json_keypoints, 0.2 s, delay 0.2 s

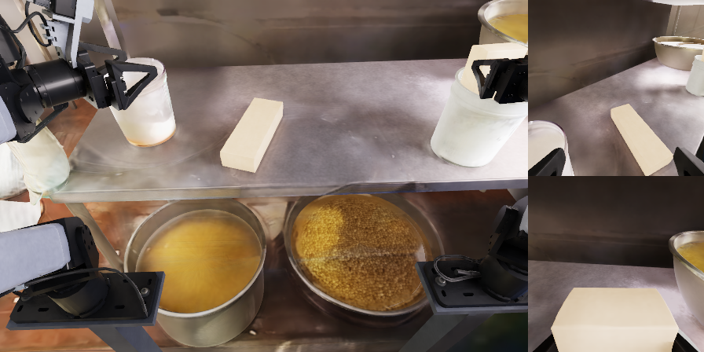R 323 -396 202, 99 9 -9, 9 -100 1, 76. L 277 242 245, 70 -71 -11, -71 -70 1, 91. Camera -210 40 471, 70 0 -71, -3 -100 -2
{"right": {"points": [204.0, -406.6, 212.6, 318.6, -348.1, 201.4, 327.4, -443.6, 202.6]}, "left": {"points": [193.1, 326.8, 258.6, 237.4, 202.8, 246.1, 316.5, 281.2, 244.5]}}

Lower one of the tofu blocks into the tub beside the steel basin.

{"right": {"points": [204.2, -406.3, 211.2, 318.2, -347.6, 201.5, 327.9, -439.5, 199.6]}, "left": {"points": [192.9, 326.7, 258.4, 237.0, 202.5, 246.0, 316.6, 281.3, 244.5]}}
